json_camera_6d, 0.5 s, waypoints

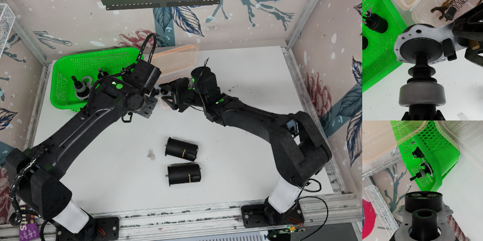R -60 -100 802, -82 -20 53, 14 84 53, 42. L -133 -60 763, -7 -3 100, 89 45 8, 26. Camera 847, -1 -45 -89
{"right": {"position": [-0.060, -0.100, 0.802], "rotation": [0.554, -0.506, 0.661, 0.135, 0.838, 0.528], "gripper": 0.042}, "left": {"position": [-0.133, -0.060, 0.763], "rotation": [0.454, -0.891, 0.003, 0.888, 0.452, 0.082], "gripper": 0.026}}

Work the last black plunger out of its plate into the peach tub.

{"right": {"position": [-0.061, -0.099, 0.801], "rotation": [0.556, -0.504, 0.661, 0.136, 0.840, 0.526], "gripper": 0.000}, "left": {"position": [-0.133, -0.061, 0.763], "rotation": [0.451, -0.893, 0.002, 0.890, 0.449, 0.084], "gripper": 0.000}}
